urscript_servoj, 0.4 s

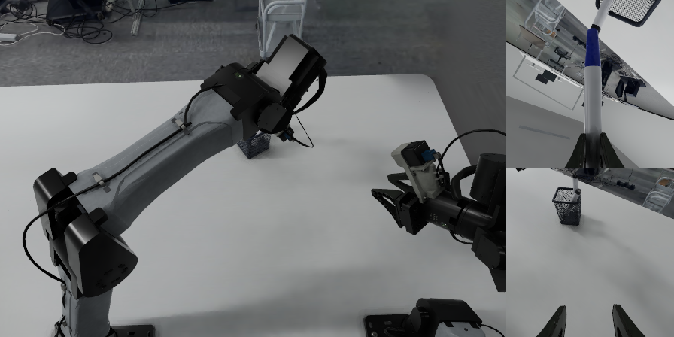R joints -4 42 37 -37 -31 -27, 240 -241 179, 67 47 -58, 59 -81 3, 45. L joints -48 119 120 -54 -51 103, 430 22 261, 83 24 -51, -49 76 -44, 14. Camera -2 16 698, 49 -2 -87, -4 -100 0
servoj([-0.0712, 0.7360, 0.6423, -0.6533, -0.5400, -0.4797]) # right
rq_move(130) # right
servoj([-0.8418, 2.0790, 2.0947, -0.9511, -0.8883, 1.7924]) # left
rq_move(217) # left

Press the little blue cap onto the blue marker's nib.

servoj([-0.0688, 0.7236, 0.6020, -0.6336, -0.6072, -0.4967]) # right
rq_move(129) # right
servoj([-0.8261, 2.1257, 1.9522, -0.7545, -1.0380, 1.9442]) # left
rq_move(255) # left
